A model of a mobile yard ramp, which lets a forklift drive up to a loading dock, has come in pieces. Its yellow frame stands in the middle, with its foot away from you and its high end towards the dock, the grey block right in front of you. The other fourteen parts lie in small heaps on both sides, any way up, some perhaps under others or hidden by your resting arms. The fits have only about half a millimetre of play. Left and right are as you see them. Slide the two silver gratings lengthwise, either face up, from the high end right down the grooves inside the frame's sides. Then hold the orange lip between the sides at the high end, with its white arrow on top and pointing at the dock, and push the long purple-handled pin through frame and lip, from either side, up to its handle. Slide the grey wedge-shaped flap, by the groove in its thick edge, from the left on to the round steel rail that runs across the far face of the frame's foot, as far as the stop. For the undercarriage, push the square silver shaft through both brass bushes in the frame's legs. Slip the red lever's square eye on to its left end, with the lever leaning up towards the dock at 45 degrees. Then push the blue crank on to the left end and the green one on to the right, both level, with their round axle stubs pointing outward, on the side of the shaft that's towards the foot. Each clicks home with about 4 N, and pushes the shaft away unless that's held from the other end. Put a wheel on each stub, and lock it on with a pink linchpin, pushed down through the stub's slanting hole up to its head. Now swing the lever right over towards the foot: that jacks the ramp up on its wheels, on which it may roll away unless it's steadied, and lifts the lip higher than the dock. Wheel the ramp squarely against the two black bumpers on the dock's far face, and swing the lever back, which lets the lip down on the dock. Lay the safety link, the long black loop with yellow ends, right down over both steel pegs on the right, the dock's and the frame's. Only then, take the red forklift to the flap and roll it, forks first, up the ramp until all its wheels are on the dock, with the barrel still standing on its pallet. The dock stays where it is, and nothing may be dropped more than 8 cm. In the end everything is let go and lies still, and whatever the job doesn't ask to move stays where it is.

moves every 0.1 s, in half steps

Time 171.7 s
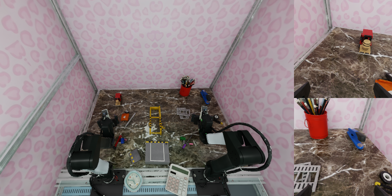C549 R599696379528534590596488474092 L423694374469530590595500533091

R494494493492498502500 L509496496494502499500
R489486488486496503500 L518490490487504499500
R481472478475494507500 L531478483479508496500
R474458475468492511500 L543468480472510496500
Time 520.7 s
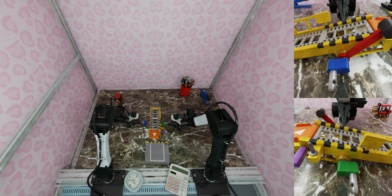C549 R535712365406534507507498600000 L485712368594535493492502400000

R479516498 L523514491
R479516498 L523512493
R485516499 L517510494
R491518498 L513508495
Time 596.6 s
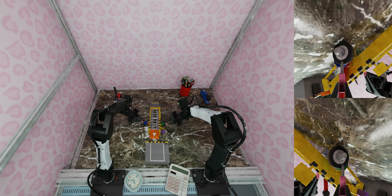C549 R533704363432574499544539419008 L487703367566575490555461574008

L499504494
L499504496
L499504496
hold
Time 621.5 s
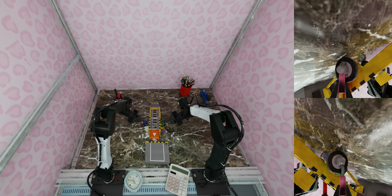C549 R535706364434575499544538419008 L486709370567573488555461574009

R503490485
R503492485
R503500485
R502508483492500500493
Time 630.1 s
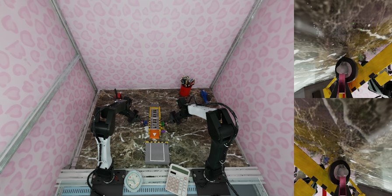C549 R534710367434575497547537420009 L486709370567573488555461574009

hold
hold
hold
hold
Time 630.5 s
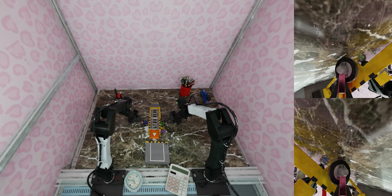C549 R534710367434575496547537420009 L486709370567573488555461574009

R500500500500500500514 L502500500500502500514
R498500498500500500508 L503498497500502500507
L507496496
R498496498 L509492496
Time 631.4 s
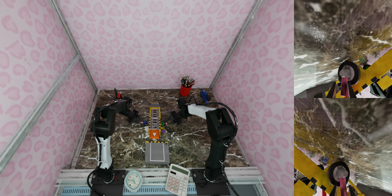C549 R534710367434575496547537420017 L485710370564576489557463574016

R513468495 L496462493498502492500
R513460495504498501500 L494450491503502493500
R512454491508494500500 L494438491507502494500
R510450490516488501500 L499422488516504501500
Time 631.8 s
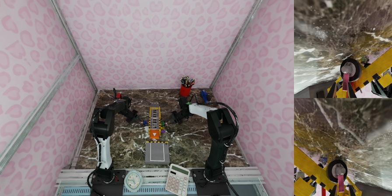C549 R536708367435575495548536420017 L483708369563577489557464574016

R508450490523482501500 L507414484524508505500
R506456489531474501500 L513416477531510512500
R503466487537468502500 L518426469536512517500
R501472484541464501500 L521438467539512520500
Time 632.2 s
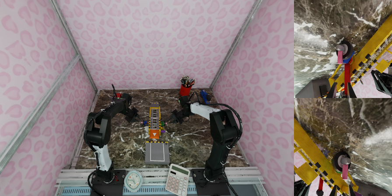C549 R536704366434575497556547432017 L483698365555583499564458565016

R500478482543462501500 L519442475544510521500
R502482479543460501505 L515448486545508521520
R500482482543460501505 L514452491545506521520
R499484486535470501500 L512462499536504513512
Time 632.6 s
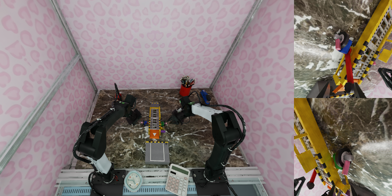C549 R537703365433575499566558452021 L485692360544589513574456552035

R499484486533472499500 L513466501533502511500
R497484484531474499500 L513468503533502509500
R496486482531474499500 L516468499533504509500
R499486484524480499500 L515466503528504504500
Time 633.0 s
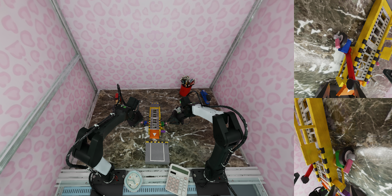C549 R536702364433574500570563468021 L486690358536590523579457545035

R499486486524480499500 L514466507528504504500
R499486488527480500500 L515468505528504504500
R499486486529478500500 L518468498530506508500
R497486484527480500500 L518466500529506504500
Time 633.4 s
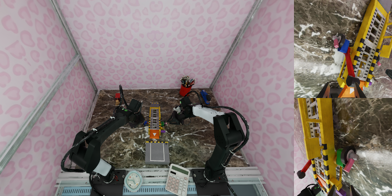C549 R536702364433574501572566480021 L487689357530590531583459538035

R497486488520486500500 L516468507524504499500
R498488490514490499500 L513472512518502496500
R498488490510494500500 L513476512513502493500
R500490490508496498500 L514476509510502492500
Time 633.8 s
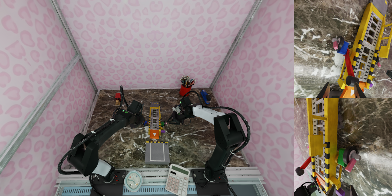C549 R536701364432574502573567487021 L486688357528589535584459536035

R500490490506498499500 L516478507508502492500
R498490492 L516478507508504492500
R499494494 L515478505508504492500
L511482506505502493500
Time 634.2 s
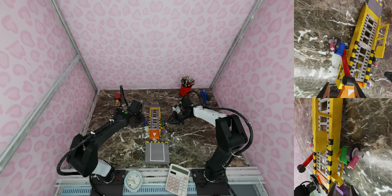C549 R536700362433574504573567490021 L487686358530588538583457535035

R502504498 L509490502503502495500
L506496501
L504498499
hold
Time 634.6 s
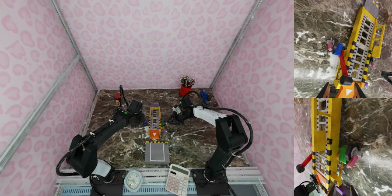C549 R536700362433574503573567489021 L488686358530587539583456534035

hold
R500498498511490502500 L507496492512502508500
R499496494523478501500 L509492486526506517500
R498494492533468501500 L510492479538506524500
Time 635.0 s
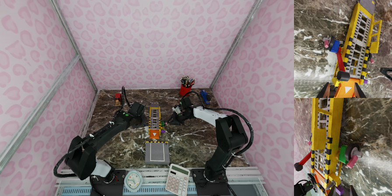C549 R536700362433574504574567496021 L491685355530585543585456528035

R496488493539464502500 L499492486543502529500
R494486493544460503500 L493494497548500533500
R492488493544460503500 L491494504550498534500
R492488493544458503500 L491498504552498534500
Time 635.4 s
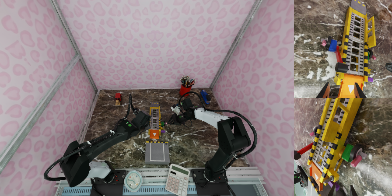C549 R536699360432573506572565522021 L494685350523579557592463514035

R490488492544458503500 L491496504554498533500
R490488492544458505500 L491496504556498533500
R490486490544456505500 L491494504556496533500
R490486492544456505500 L493496504556496533500
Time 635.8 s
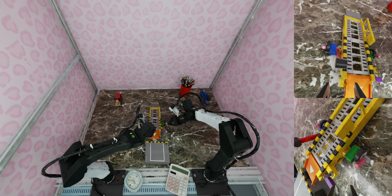C549 R536699359431572507566558548021 L495688347517567573597474502035

R490484490544456505500 L493498504558496532500
R487484488542456507500 L493504506558496532500
R487484486542456507500 L493514508556494533500
R487484486542456507500 L494516518549494528500
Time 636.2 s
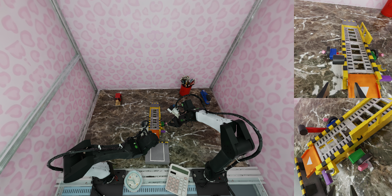C549 R536698358430571509555545570021 L497692344512550586599489492035

R487484486541456508500 L495512524544492523500
R487482486541454508500 L491502535536492515500
R487482486541454508500 L492496537529492510500
R486484485541454508500 L490490531520492506500
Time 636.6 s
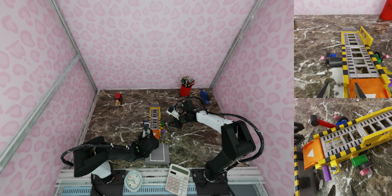C549 R535697357429569508539529587021 L498695347511539592599496490035

R488484482541456508500 L488490521513490505500
R486486481539456508500 L485494516510490506500
R484488483539456508500 L482502510506490509500
R479492486533462509500 L482504510504492509500
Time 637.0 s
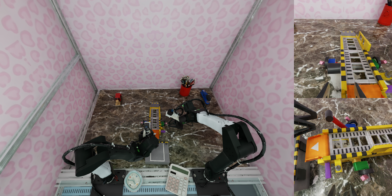C549 R534696356427568508521511597021 L498693348511535593599495490035

R477498487526470509500 L481506508504492509500
R479500488518476508500 L483506508504492507500
R477500491512484508500 L487504505501494506500
R478500494506488507500 L492504502
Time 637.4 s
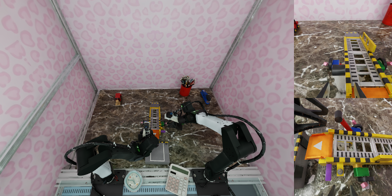C549 R532696355426567507510501599021 L497693349507534594600498493035

R476506493502490508500 L494502499
R482506494499494506500 L498504498
R489508494497496505500 L500504498
R492508493495496505500 L500504498
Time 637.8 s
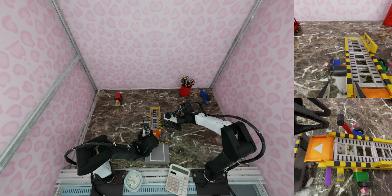C549 R530696355425566508508497600021 L496693349506534594600499494035

R492506493493498506500 L500504498
R492506493493498504500
R494508493493498504500
R494508493493498504500
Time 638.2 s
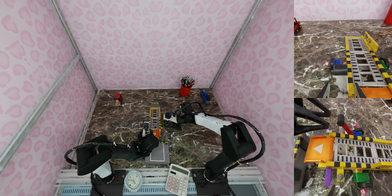C549 R530696355424565507507498600021 L496694349506534594600500494035

R497506495493498504500
R497502497
hold
hold
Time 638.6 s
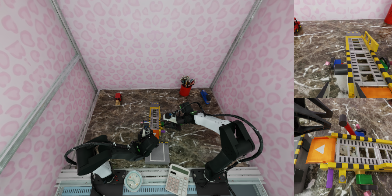C549 R529697354423564505506500600021 L496694349506534594600500494035

hold
hold
R496504501 L501500506
R490510500 L503500512
R482516502 L502502520498502498500
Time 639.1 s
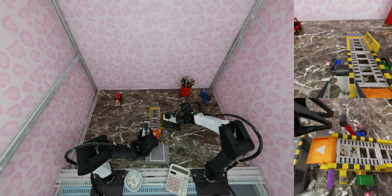C549 R528697354423564504506501600021 L495694350504535594600500495035

R476518503 L506502525
R480518504 L511500522498504498500
R487516505 L517496521498506498500
R491514506503504497500 L521492520497506497500
